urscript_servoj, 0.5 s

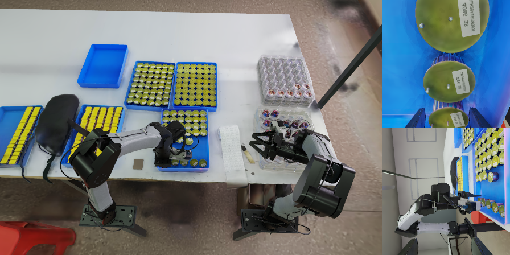R joints -23 86 48 -71 -85 -19, 250 -235 176, 36 93 -8, -5 -7 -100, 54. L joints -42 104 63 -50 -1 46, 226 111 0, -1 3 -100, -100 -3 1, 46. Camera -136 -14 913, 51 1 -86, 3 -100 0
servoj([-0.3984, 1.5051, 0.8300, -1.2438, -1.4803, -0.3294]) # right
rq_move(105) # right
servoj([-0.7358, 1.8183, 1.0993, -0.8810, -0.0216, 0.8018]) # left
rq_move(128) # left

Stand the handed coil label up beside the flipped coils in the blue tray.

servoj([-0.7289, 1.6623, 1.1300, -0.9187, -0.0173, 0.8080]) # left
rq_move(129) # left
